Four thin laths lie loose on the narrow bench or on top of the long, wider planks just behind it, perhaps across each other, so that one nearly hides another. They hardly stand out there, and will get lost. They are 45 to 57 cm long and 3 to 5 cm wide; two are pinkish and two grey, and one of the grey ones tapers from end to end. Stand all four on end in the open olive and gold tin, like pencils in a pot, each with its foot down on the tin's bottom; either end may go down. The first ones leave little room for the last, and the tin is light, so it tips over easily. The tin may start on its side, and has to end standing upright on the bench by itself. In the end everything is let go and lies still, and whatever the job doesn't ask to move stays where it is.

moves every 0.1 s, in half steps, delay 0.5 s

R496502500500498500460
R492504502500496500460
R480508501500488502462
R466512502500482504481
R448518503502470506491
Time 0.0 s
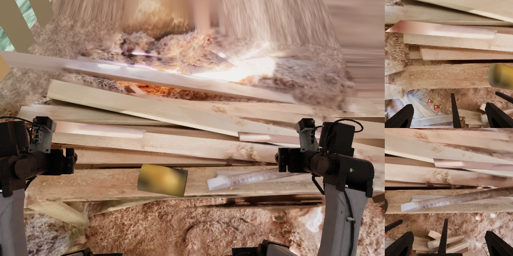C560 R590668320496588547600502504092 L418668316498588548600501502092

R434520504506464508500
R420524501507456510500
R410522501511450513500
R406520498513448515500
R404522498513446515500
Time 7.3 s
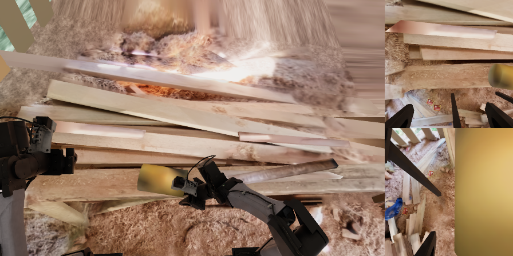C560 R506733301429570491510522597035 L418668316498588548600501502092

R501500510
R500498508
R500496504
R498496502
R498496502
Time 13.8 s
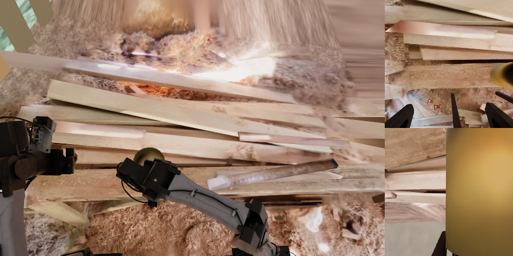C560 R490695321511576564402497520008 L418668316498588548600501502092

R517510509509500481494
R516510507507500482494
R514506505507500486494
R510500503504500492494
R506498500
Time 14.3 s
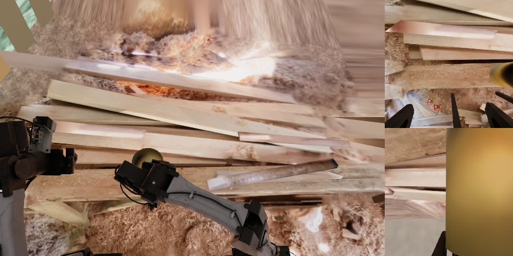C560 R489694321511574566401499517008 L418668316498588548600501502092

R504498498
hold
hold
hold
R500502498498500502494
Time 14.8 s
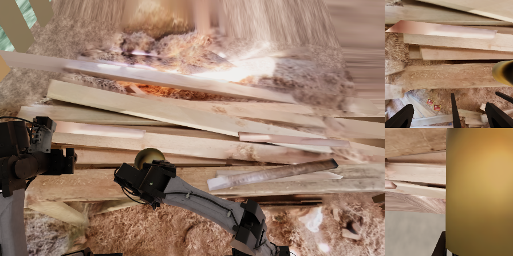C560 R491696322516571569402506517008 L418668316498588548600501502092

R498506498496500504494
R496514496492500506494
R496520494490500507494
R496522494490500507494
R494522496489500509494
R492516498491500512494
R490516497491502513494
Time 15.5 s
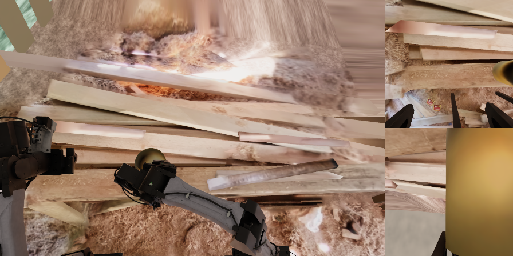C560 R491697322517570569402507517008 L418668316498588548600501502092

R492512498493502514494
R492506500493502512494
R494508500493502512494
R494506498493502510494
R494506498493500510494
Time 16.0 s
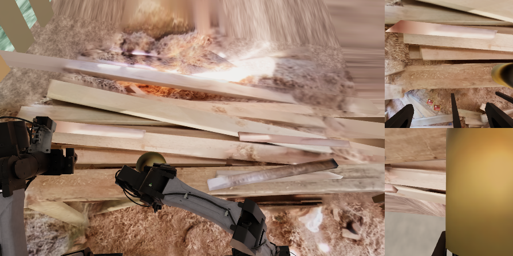C560 R492701321517573566402508516008 L418668316498588548600501502092

R496506498493500510494
R496506498493502510494
R496506498493502510494
R494506496493500510494
R496504496494500508494
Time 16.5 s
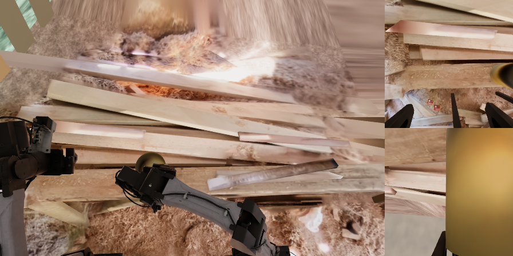C560 R491702321516573566402507516008 L418668316498588548600501502092

R498502498496500506494
hold
hold
hold
hold
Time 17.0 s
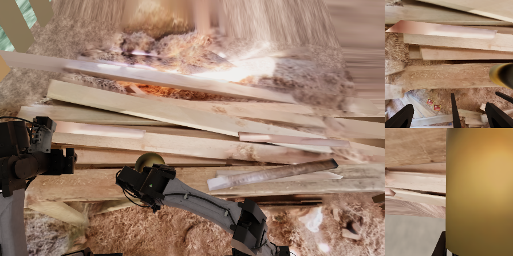C560 R491703321515574566401506516008 L418668316498588548600501502092

R504496500
R504496500
R502496500500500500520
R504496500500500498520
R504496500500500498515
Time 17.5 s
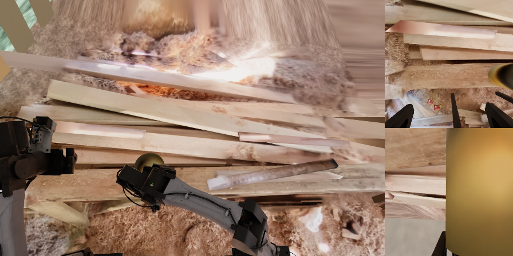C560 R490703321513575565401504516008 L418668316498588548600501502092

R504494504
R504494504
R504492504
R504494504
R504494504
